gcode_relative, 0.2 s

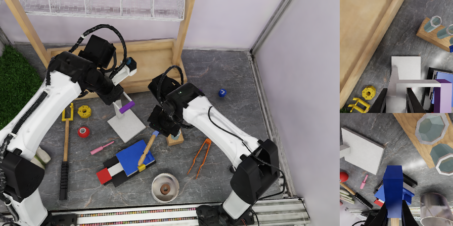R 282 -63 135, -2 27 -96, -47 -85 -23, 17. L 392 71 200, 25 -32 -91, -79 -62 0, 24. Camera 5 -6 865, 42 -13 -90, -6 -99 11

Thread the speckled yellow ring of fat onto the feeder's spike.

T1 G91 G1 X0.0 Y0.0 Z0.0 A0.0 B0.0 C0.0 S0.0
T2 G91 G1 X12.1 Y9.0 Z3.5 A-0.1 B-0.6 C0.2 S0.0
